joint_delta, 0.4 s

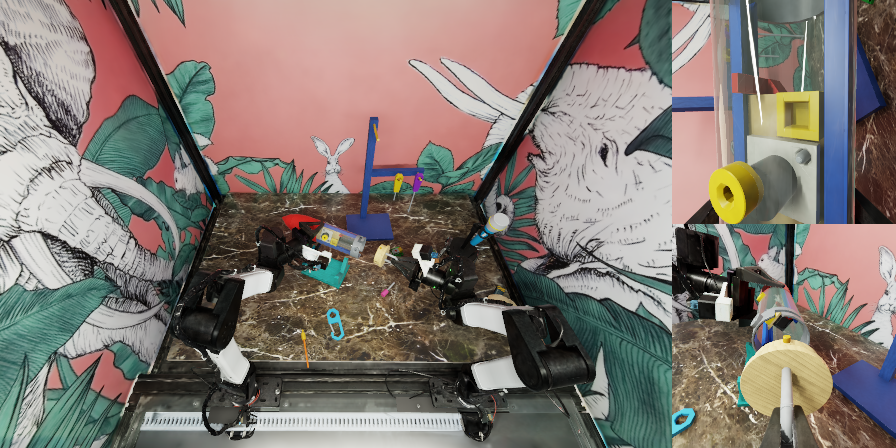R joints 9 84 22 57 -52 -4, 316 -124 178, 50 87 -6, 87 -50 0, 6. L joints -12 98 43 44 32 93, 424 108 173, 67 -72 -16, -15 9 -99, 71. Camera -106 52 886, 62 0 -78, 0 -100 0

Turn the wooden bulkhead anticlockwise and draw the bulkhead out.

R516366568046628473494 L500500500500500500459
